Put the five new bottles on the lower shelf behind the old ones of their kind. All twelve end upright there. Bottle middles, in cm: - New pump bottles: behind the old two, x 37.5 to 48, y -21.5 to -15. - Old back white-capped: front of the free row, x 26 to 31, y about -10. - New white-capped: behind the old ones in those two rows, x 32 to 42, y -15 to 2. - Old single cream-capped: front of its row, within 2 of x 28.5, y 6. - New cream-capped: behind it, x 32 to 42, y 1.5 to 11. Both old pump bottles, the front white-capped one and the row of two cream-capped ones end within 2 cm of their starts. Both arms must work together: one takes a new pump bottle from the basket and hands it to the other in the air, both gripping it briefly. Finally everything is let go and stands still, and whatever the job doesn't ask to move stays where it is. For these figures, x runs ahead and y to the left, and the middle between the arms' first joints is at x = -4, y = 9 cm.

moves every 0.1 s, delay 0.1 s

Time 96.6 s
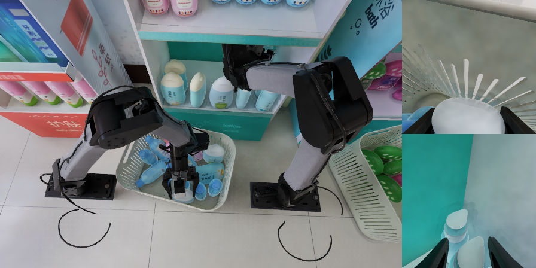C568 R557633383567525569574485434050 L486692272506557418400497491075

R496496497505502491500 L499497496497500502460
R497499498504501492500 L498497496497500502460
R497502500504500492500 L498497497
R496504500503498492500 L497490497498499502490
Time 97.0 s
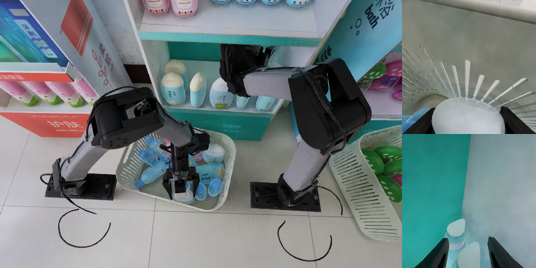C568 R556628382570513570571486431050 L486692271505556417400496492074

R494505500503497493500 L496482497498499503490
R492502500503495494500 L496476497497498503490
R491501501504494495500 L496469497495497503490
R488501501504491494500 L499461497494496503490
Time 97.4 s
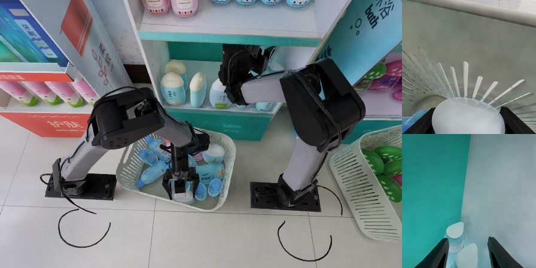C568 R555626380570506571571485431050 L486691271504556417400496492074

R485502503504488494500 L501454498493495503490
R483495499506486495500 L504449500493493502490
R482486495509485497500 L507447502493492501490
R481487489509482498500 L508445502493492501490
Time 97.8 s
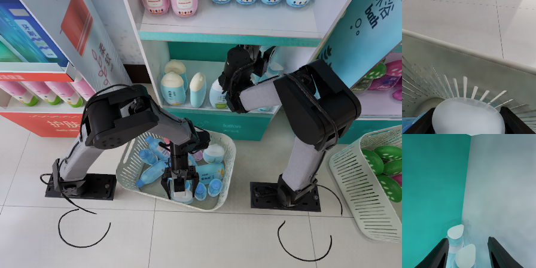C568 R554624378567499574574487434050 L485685271504555416400495492074

R480486484510480499500 L507445503493491501490
R479488478510478503500 L507444504493490502490
R478489476510477506500 L506442506493489501490
R477499473505474506500 L508439508493488501490
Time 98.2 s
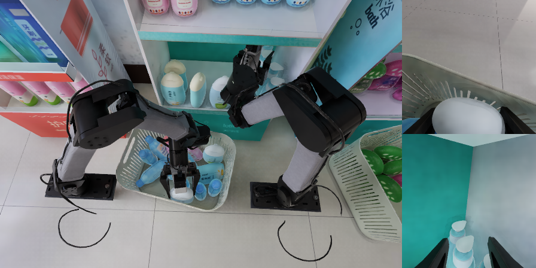C568 R550623369555494584583490445050 L487673271507551414401492487074

R477508471500473504500 L510437510493487500490
R479509480499477503500 L509448509494488499490
R479512482496477502500 L511448513495486498490
R479516482494477501500 L513446516495484498490
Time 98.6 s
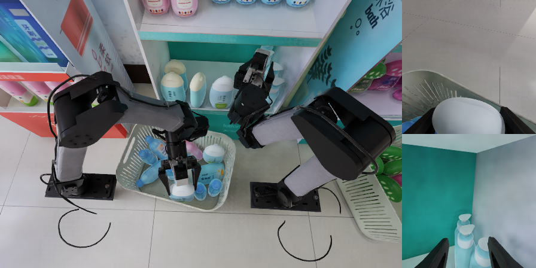C568 R547622360540494592592495460050 L488661272514546412403489479074

R481518481493478501500 L514447517496484497490
R480517477491476501500 L518445521496481494490
R479519473488474501500 L520444524497477492490
R481520479489478500500 L518455521498481492490
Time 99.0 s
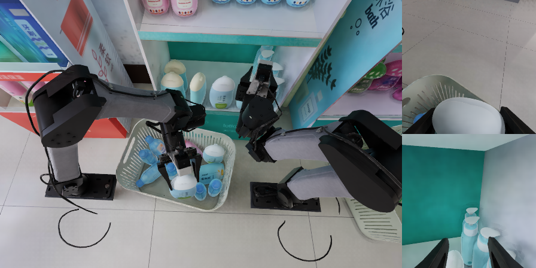C568 R545623352526497596596496474050 L491651276525543413406487467074

R481522481487479499500 L519455523498480490490
R481528481484478496500 L521457525497479490490
R483527483486481496500 L518464522497482491490
R482517482487480498500 L520458526498480488490
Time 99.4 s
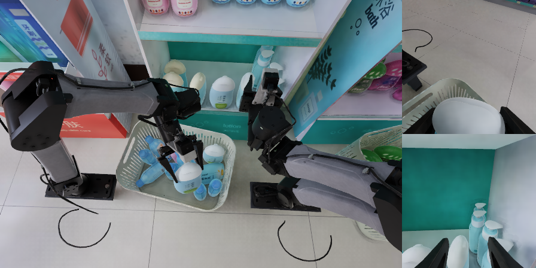C568 R544621345511501599599499489050 L495642281540541418414487451074

R479515482486479497500 L523455528498479486490
R480512476484476497500 L524454532500476485490
R481505472485475499500 L527451536502475483490
R481508469483474497500 L528451538503474481490
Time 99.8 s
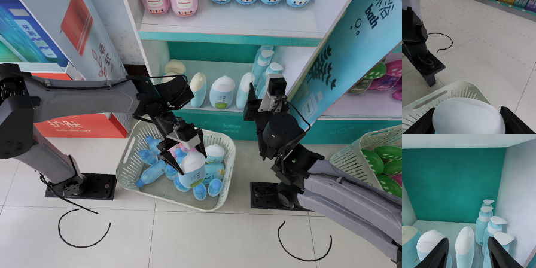C568 R542620339496506600600500504050 L498636286556538426425484435074

R482513466481472495500 L529451541504473480490
R482515462480470493517 L529449543505472478490
R481516459480469491517 L530444545506470476490
R482514457481468491525 L529438544507470473490
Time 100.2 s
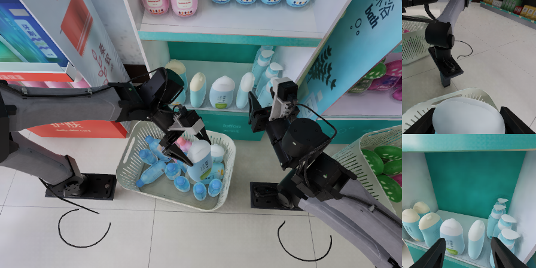C568 R540616329475513596597501525061 L503632293572533439441483421074

R484515467484475493516 L524440537509476474490
R485512465485474493508 L523434536509476472490
R484507462486473493510 L523437540509473472490
R486498458488472495510 L524442544508470471490
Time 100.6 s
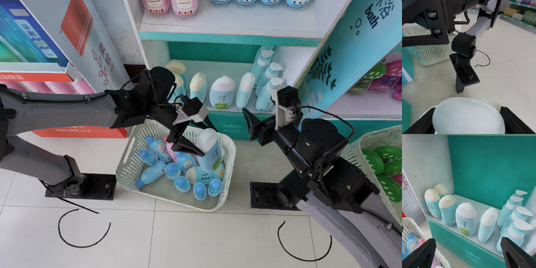C568 R538618321458527587590499544084 L508629299585527454458482411074

R487498465491477497505 L523437547508467469490
R488503473492482498500 L518439538510474471490
R490508480493486498500 L517436537510474470490
R492504485495490499500 L515433538510472468490
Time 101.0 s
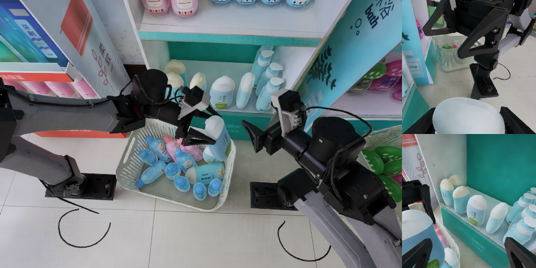C568 R537618315448534578583499556091 L513626307594520474476484404074

R493498487497492501500 L515431541510469466490
R493495489499493502500 L510434535511474469490
R493493490499493502500 L508428537511473467490
R493493490499493502500 L502428531511478469490
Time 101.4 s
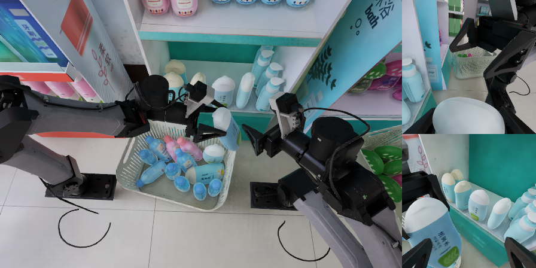C568 R537619314447537577582498557091 L519624314599513492494487401074

R493494490499493502500 L500430525511482471490
R494495492499495502500 L501424528512479468490
R496498495499496501500 L500425525512481469490
R498499497 L498427522512484470490
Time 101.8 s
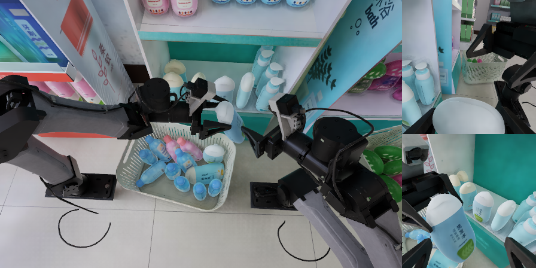C568 R535618312443536574579499561091 L521624317600510502503488401074

R499499499 L495425519511487471490
L494423517512489471490
L494425516511490472490
L494426515511490473490
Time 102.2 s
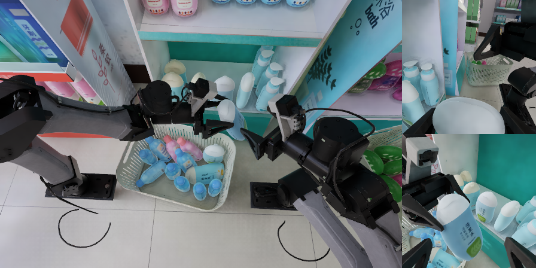C568 R534618311441536572577500563091 L521624318599508506507488401074

L494428513511491473490
L499423519513486470490
L499427515513488472490
L503427518513484470490
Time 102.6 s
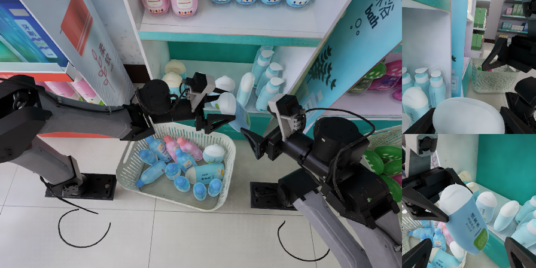C568 R535618311441536572578500563091 L522618322599500515515490402074

L504441517512483473490
L506451520512480475490
L503468515510485482490
L499476509508490487490
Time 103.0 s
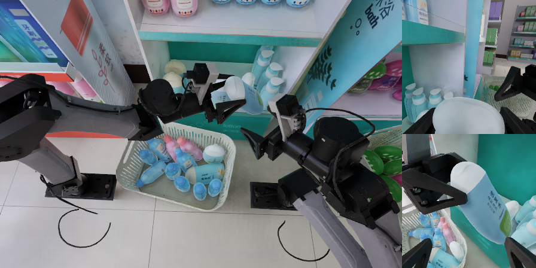C568 R535618311441536572578500563091 L526610327595487529528492404074

L496479502507495490490
L497480498507498490490
L499482496507500492490
L499485495506500493490
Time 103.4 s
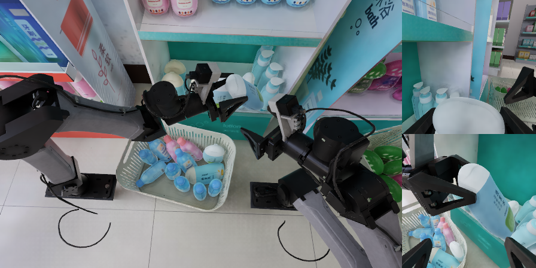C568 R535618311441536572578500563091 L526611329593487534533492406074

L500487495506500494490
L501490495506501494490
L501491495506501495490
L500489496506501494490
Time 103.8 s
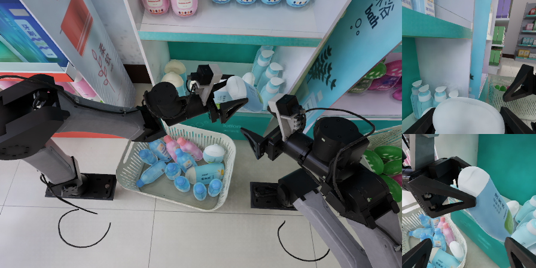C568 R535618311441536572578500563091 L527612329594489533532492406074

L500486496506501493490
L499484496506501492490
L499483496507501492490
L499483496507501492490
L499483496507501492490
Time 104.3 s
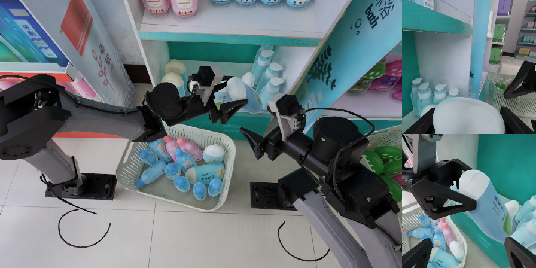C568 R535618311441536572578500563091 L527613329594491533533492406074

L499482496506501492490
L498479496506501491490
L497476496506501490490
L497478496505500491490
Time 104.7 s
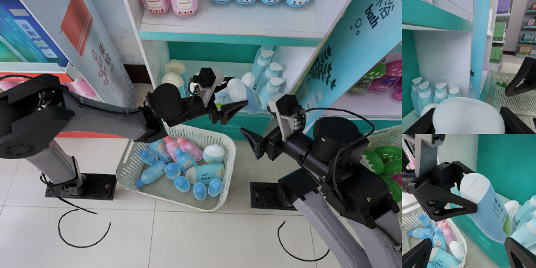C568 R535618311441536572578500563091 L527614329594490533533494406074

L497482497504500493490
L498487497502500495490
L498492499501500497490
L498496500
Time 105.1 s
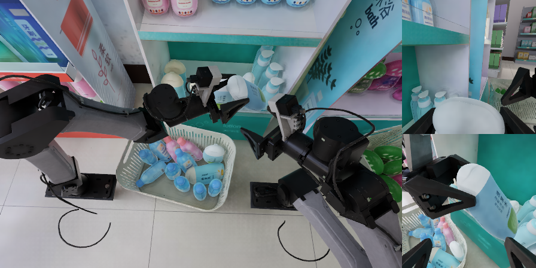C568 R535618311441536572578500563091 L527610328593483532532495405074

hold
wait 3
L501499508501495498490
L503498515502489496490
R499507505499507501500 L507498524504482494490
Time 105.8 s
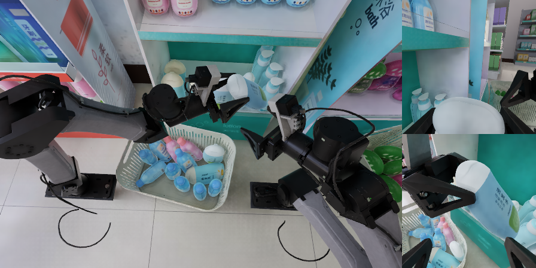C568 R535618311441536572578500563091 L527609328593481533533496406074

R499513511499514501500 L511498532505477492490
R497517511498517501500 L512496537506474492490
R503521515498523501500 L509494541507472491490
R507522516498528502500 L503496545507471492490
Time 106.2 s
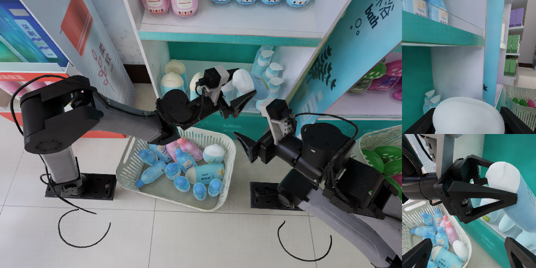C568 R530621310442538572577499563091 L532611336584476548549498413074

R506522514500530503500 L498501549506470493490
R508517513500526504500 L495502538504477496490
R506520512501528504500 L491509539501480498490
R504524511501530505500 L489513540500482499490
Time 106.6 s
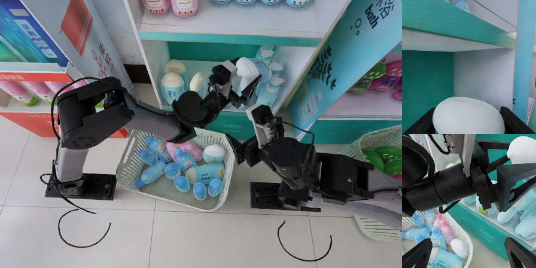C568 R528627311455542579586498550091 L534612346570468564568499426074

R493527505501529505500 L490521545496485500490
R490525505501529507500 L489530547492488503490
R496521506502529507500 L488513542491494503490
R499516505503526507500 L491493536492499501490
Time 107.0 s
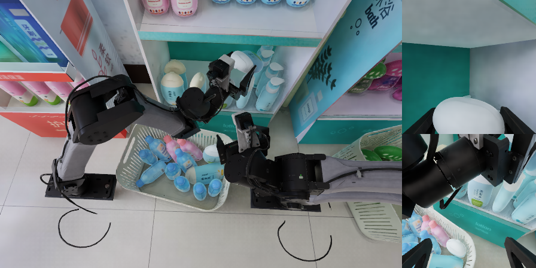C568 R523639312479547586596493527091 L530617358559469574577497437074

R501509504504522507500 L495482528493501499490
R501517501502521503500 L497480528492503500490
R501524500501522501500 L498479529490504501490
R503519499501517500500 L498479524492504500490
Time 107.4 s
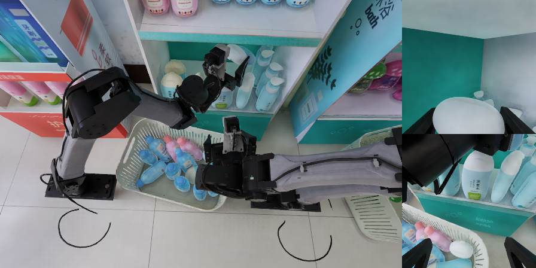C568 R518647312496549587600497507091 L528618367559477577578493438074

R506522500501519499500 L499483525491504501490
R506524500500521498500 L501488524491504502490
R507520500500517496500 L502489517492504502490
R510525498499517495500 L502492518492504503490
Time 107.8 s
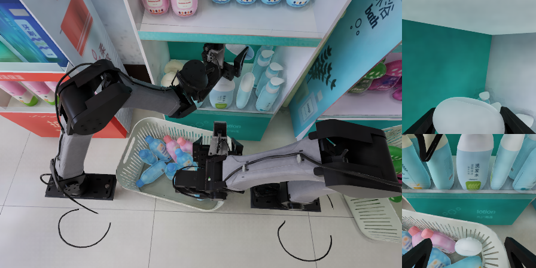C568 R514655312508551586600498492091 L528618374561484578578491438074

R513527499499519495500 L502496519491504504490
R512523499499517493500 L502492516492504503490
R514527500499516494500 L501495516492504504490
R515527501499514496500 L502501515491504505490
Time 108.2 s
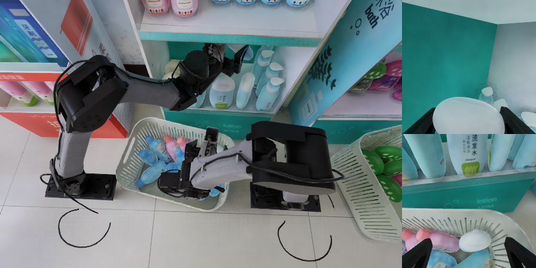C568 R510667311521554581597501474091 L529621379564493577576490436074

R513528502499513495500 L503502515491504505490
R516529502499511493500 L504512516489506508490
R517527502499508494500 L504525517486508511490
R517518502500506494500 L503526514487507510490
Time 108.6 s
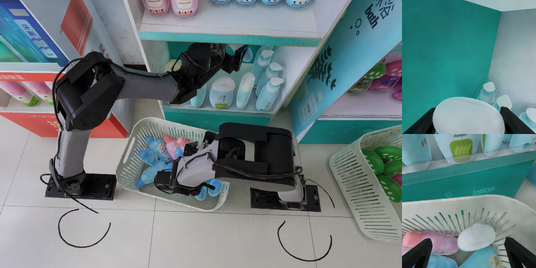C568 R510676312530556577593499465091 L530624381567502574574490434074

R513512501499505497500 L503535513487509513490
R509509499498505500500 L505543511487513517490
R508505499498504500500 L507547508487517519490
R511502498499503497500 L507549505487520520490
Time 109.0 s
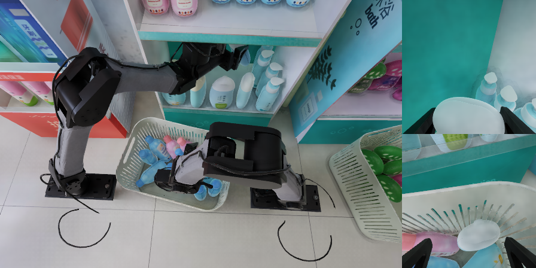C568 R509681313531559575592502460091 L532629385573514567569491428074

R514500498500502494500 L504540502489515516490
R515498499500501493500 L506535495490515514490
R516498499501501493500 L507529491491515512490
R517498499501501492500 L508526491492515511490
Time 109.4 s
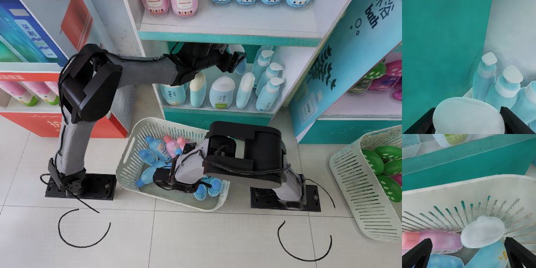C568 R508682313530561574591505459091 L533637385579529555559494419074

R517498499501501492500 L505523494493512510490
R517498499500500492500 L501518500495507508490
R515497499500500492500 L498513504497504506490
R513497499500500493500 L497509507498502505490
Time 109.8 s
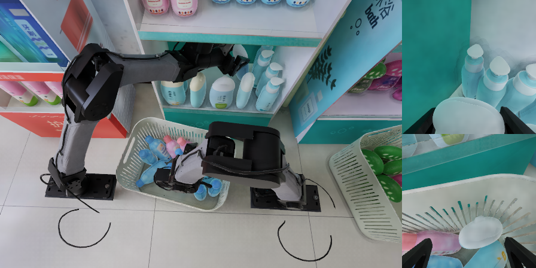C568 R510682312531560573591504458091 L536639383582535545550495414074

R509497500501500495500 L497506509499501504490
R506498500501499497500 L497504511499500503490
R503499501 L497507509498500503490
L496510508498500504490
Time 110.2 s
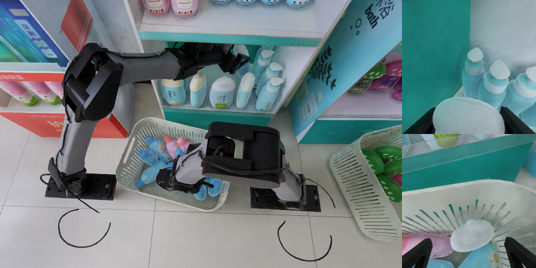C568 R513682312535559573591499458091 L537637384582534545549496413074

R498498501 L496513506497500504490
R497498501 L496514506497500504490
R498499501 L496513506497500504490
R498499500 L496512506497500504490
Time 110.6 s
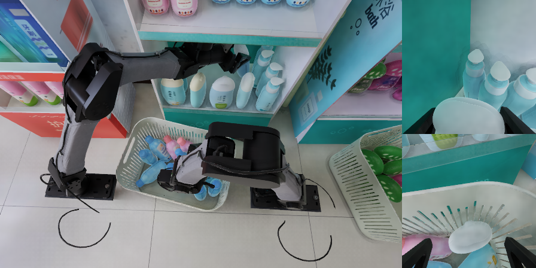C568 R513682312535558574591499458091 L537637384582534545549497413074

R498499500 L496511505497500503490
R498500500 L497508503498500502490
R498500500 L499504500
hold
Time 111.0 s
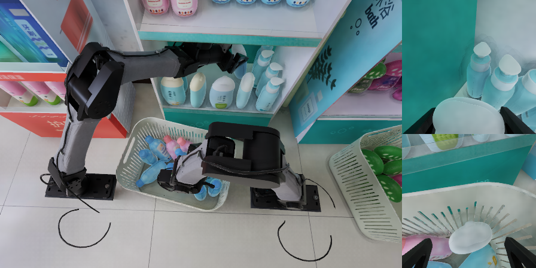C568 R513682312535558574591499458091 L536640386581538545550496413074

R498500500 L502497498
L502497499
L501497499
L501498499
L501498499
L501498499
L500498500
hold
L500498500
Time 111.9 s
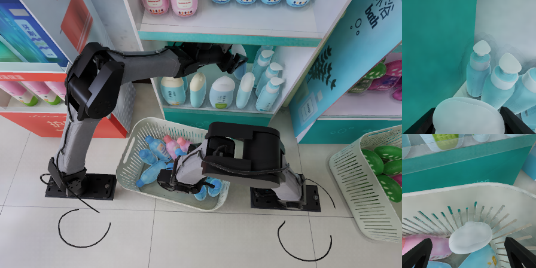C568 R513682312535558574591499458091 L536641386581538545550496413074

L504503497498504503490
L506509495497507506490
L511510493496509507490
L513515489495510508490
L511520488494509510490
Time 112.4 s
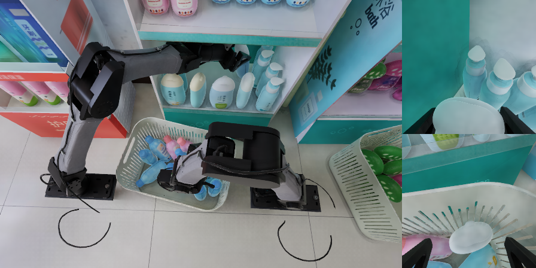C568 R513682312534558574591499458091 L538638386583539540545497411074

L507523489494508510490
L507523488493507510490
L507523488493507510490
L505519492495505508490
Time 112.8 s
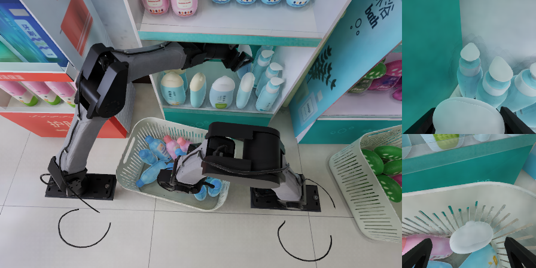C568 R513682312534558574591499458091 L541640385583545534539498408074

L503517495496504506490
L501516494496503505490
L500515494497502504490
L499513494497502504490
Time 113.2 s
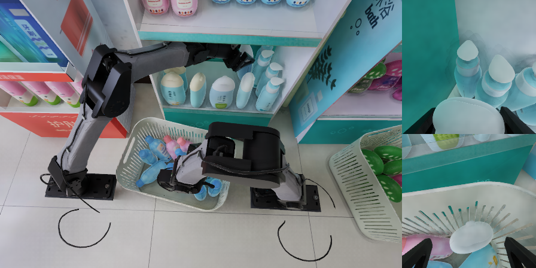C568 R513682312534558574591499458091 L542642385582548532537498407074

L499512494497502503490
L499512495497501503490
L500512495497501503490
L500511495497501503514
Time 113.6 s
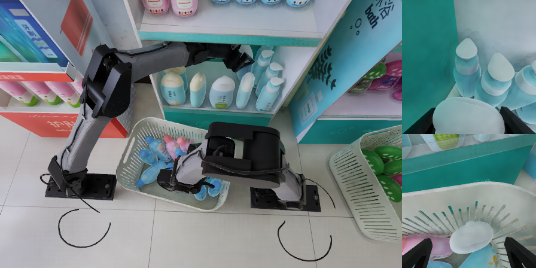C568 R513682312534558574591499458091 L542642385582548531536498407074

L500509496497501502511
L501506497498501501510
L499509497
L498513497498500503500
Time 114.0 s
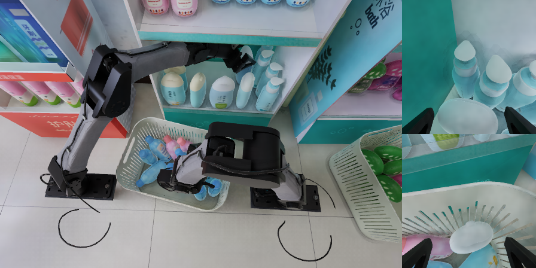C568 R513682312534558574591499458091 L543641385582548530535498406085

L498513497498499503500
L497513497498499503500
L497513498498499503500
L495498498499498498500
L494482499500497493500
L494469500501497490500
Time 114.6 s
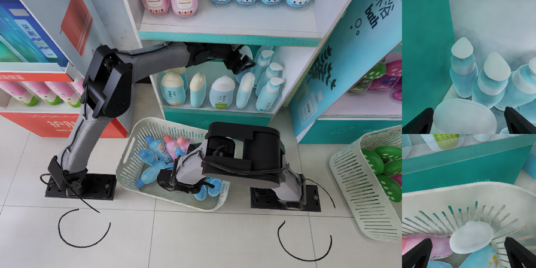C568 R513682312534558574591499458091 L543644384582549529535497406085

L495451502504496485500
L495438503506496481500
L493432507508493479500
L492430511510490477500
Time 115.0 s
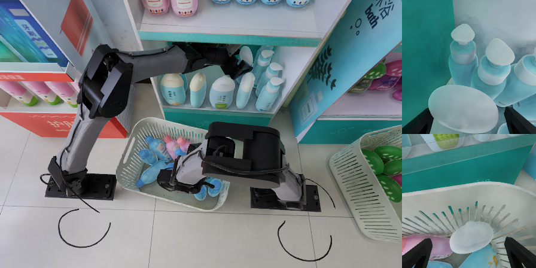C568 R513682312534558574591499458091 L541646382583546531538493408085

L492431510510490476500
L491432509509490476500
L494450507507493482500
L497466506505496487500
